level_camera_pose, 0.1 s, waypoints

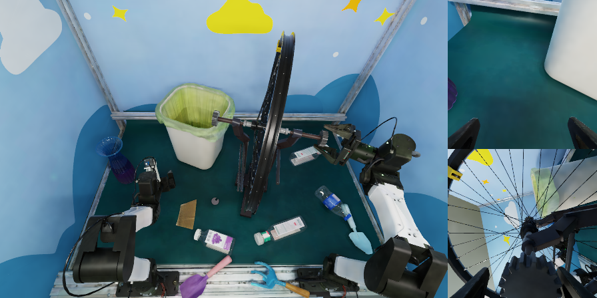R 323 500 443, -89 -1 46, -12 97 -21, 71. L -243 789 475, -9 47 88, 98 -10 15, 90. Camera 870, 3 79 62, 100 -3 0
R581625361411499546488597479071 L439697369491547588598490515090

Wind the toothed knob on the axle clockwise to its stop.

R581626361411499546490598482072
